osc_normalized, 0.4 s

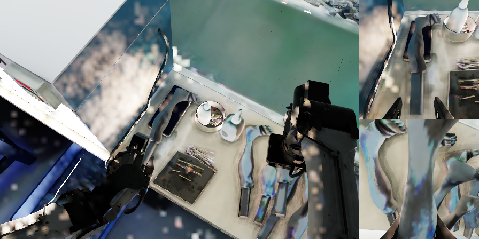R 427 -124 102, 4 -8 -100, 28 -96 9, 39. L 280 183 64, 79 13 -60, 11 -99 -8, 45. Camera 150 0 756, 35 20 -91, 50 -87 0

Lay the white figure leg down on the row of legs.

[0.004, -0.013, -0.102, -0.004, 0.022, 0.037, 1.00, -0.002, 0.001, 0.001, 0.005, -0.002, 0.010, 0.06]
